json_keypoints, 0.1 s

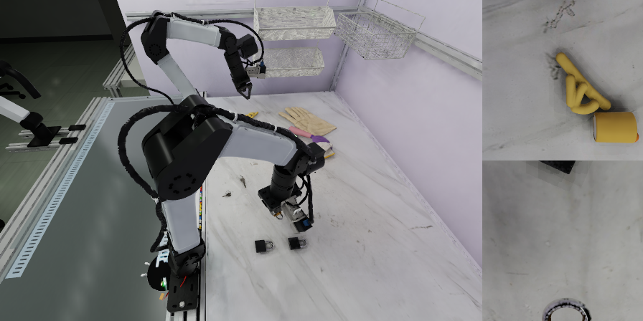R 259 -188 58, -2 -1 -100, -91 -41 2, 24. L 235 367 122, 32 5 -94, 14 -99 -1, 64. Camera 126 -501 615, 7 68 -73, 99 -10 0
{"right": {"points": [261.6, -187.2, 177.5, 279.3, -179.0, 57.0, 238.7, -197.1, 58.0]}, "left": {"points": [196.3, 361.1, 235.1, 241.1, 325.5, 121.5, 229.0, 409.2, 122.0]}}

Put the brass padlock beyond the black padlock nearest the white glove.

{"right": {"points": [263.6, -188.2, 177.5, 277.2, -181.8, 57.2, 245.7, -196.1, 57.9]}, "left": {"points": [196.4, 361.1, 235.0, 241.1, 325.6, 121.4, 229.1, 409.0, 121.8]}}
